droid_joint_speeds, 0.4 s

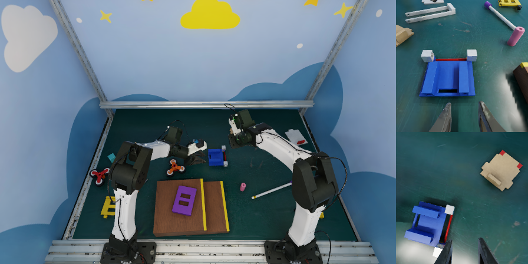R joints 25 107 84 -36 4 6, 436 -125 125, 49 14 -86, 29 -96 1, 33. L joints -20 122 74 -10 54 52, 389 23 53, 2 -86 -50, -100 -3 1, 31. Camera -126 36 892, 63 1 -78, 0 -100 -1

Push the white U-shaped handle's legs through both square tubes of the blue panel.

[0.00, 0.00, 0.00, 0.00, 0.00, 0.00, 0.64, -0.10, 0.09, 0.02, 0.17, -0.05, -0.13, 0.67]
